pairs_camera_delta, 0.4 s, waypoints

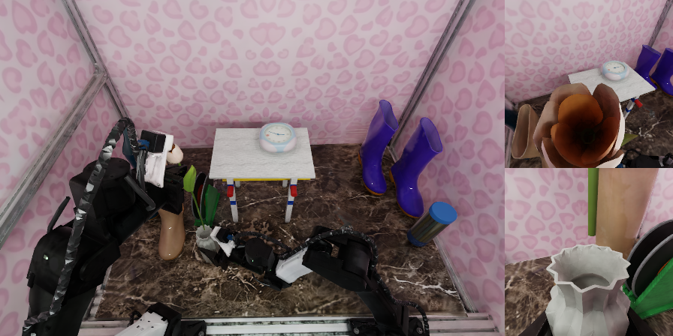R -139 226 824, -91 -27 32, 42 -70 57, 60. L -145 4 544, 36 -47 81, 93 27 -26, 4. Camera 892, -2 -64 -77

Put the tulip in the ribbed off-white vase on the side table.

R: position x=+0 y=+0 z=+0 grip=-12 | L: position x=+1 y=+61 z=+59 rotation rx=+1.6 ry=-0.4 rz=+0.7 grip=-4
